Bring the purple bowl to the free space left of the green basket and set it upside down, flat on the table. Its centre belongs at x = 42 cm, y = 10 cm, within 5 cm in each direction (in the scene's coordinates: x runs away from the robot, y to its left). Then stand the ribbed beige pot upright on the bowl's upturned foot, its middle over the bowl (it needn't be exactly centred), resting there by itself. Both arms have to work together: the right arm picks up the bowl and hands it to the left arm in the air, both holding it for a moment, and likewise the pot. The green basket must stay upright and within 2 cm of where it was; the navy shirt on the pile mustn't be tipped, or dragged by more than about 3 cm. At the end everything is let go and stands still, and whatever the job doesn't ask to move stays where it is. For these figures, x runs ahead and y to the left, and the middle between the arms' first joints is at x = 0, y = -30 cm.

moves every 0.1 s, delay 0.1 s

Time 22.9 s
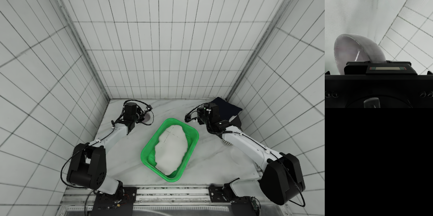C549 R564649371493552585514585449044 L461656378513554583450431552025

R552549484474513499500 L470473511518500509490
R560549483472514500500 L465476511519500511490
R553547483475513499500 L472476510516500509490
R550547479474513501500 L473475511517501509490
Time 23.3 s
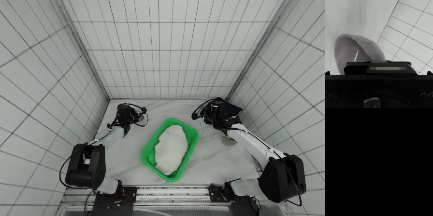C549 R576652371498559581506581441044 L450658379504548588457422545025

R549548474473513503500 L472476513518501510490
R555547472472515504500 L466483513518501512490
R548544473474513503500 L474485512514501509490
R544544469473513504500 L476488512514502510490
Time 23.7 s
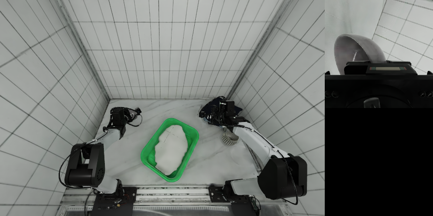C549 R588654370502565576496576435044 L438658381496539592464413535025

R543545465473513506500 L475488513515503511490
R550545462472515508500 L469490514516502513490
R541543465474513506500 L476489511514502510490
R538542462473513508500 L479490511515502511490
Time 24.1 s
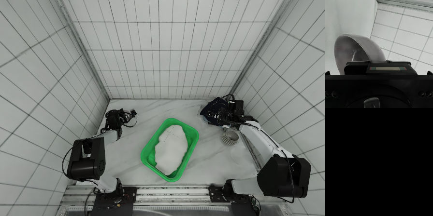C549 R600656367505571570486570430044 L426662382489532594474408528025

R538542457473514511500 L480491511517503513490
R539542455473515512500 L479495512517503513490
R542541449472518514500 L475501510517501514490
R538539447472517516500 L476500509519501516490
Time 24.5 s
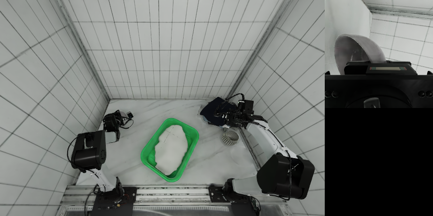C549 R610658362506576564473563427044 L418669384484524596484404522025

R531538449473515516500 L483493509519502514490
R530537445473516518500 L489491508517503513490
R527537441473517521500 L492489507516503511490
R519535446475515519500 L497491507512504508490
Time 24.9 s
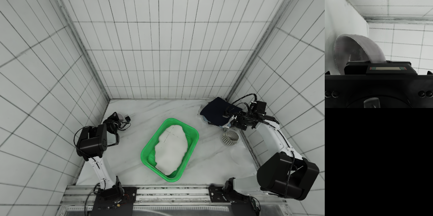C549 R622658355505581558457555428044 L410675385480513597495401512025

R511534451476512517500 L500495506509504505490
R503533455477510516500 L502500506505504502490
R500532460479508515500 L502502506504503501490
R500531463480507513500 L502503506503503500490
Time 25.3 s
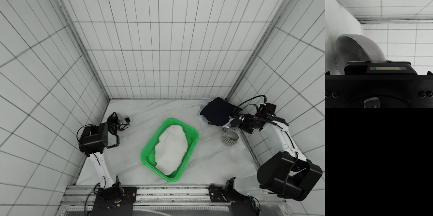C549 R627659350503584555447548430044 L409675385480504598501400504025

R498531466480506511500 L503504503500503500490
R496531468480505510500 L503505501498503499490
R497530468481505510500 L504508496495503498518
R497530468481505509500 L505511491492503498518
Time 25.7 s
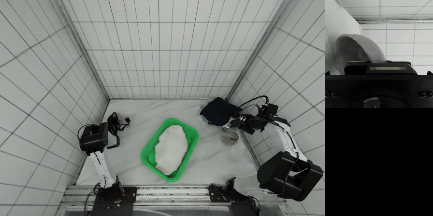C549 R628660349502585553445545430044 L409675385480502598501400502025

R496527470482505509500 L506516486486503497534
R493520473485503507500 L506512485484503496519
R492514477488502505500 L506512486480503495525
R494509481490501504500 L506517485477503495516
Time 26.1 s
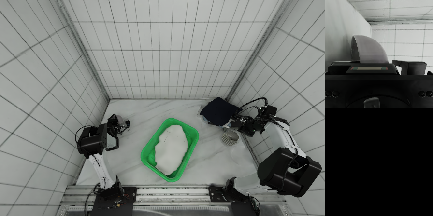C549 R628665345499589546440536428044 L410680380480515597499401515063

R495507484492501503500 L507522481473503494508
R496505488494500502500 L509526476471503493500
R498503493496500501500 L510523468473503493500
R499502497 L511519462475502493500
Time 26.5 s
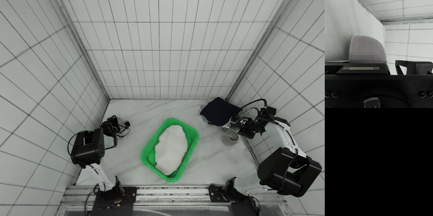C549 R627666341496592540439530427044 L411683375481536591496407536074

L511515458480502494500
L511510458484502495500
L511508459488502496500
L511505461491502496500
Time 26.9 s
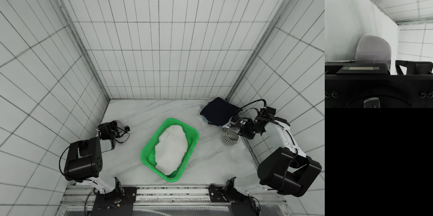C549 R627667340496592538438528426044 L413685363482552583493415552074

L511497464494503497500
L510490467497503497500
L510476475498503497500
L511467480498503496500
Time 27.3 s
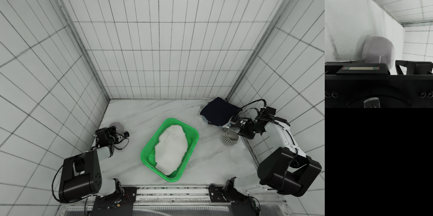C549 R627667340496592538438528426044 L414683351481556581493417555074

L511473486497504496500
L512473488496505490500
L512475491496507486500
L514473491497507483500
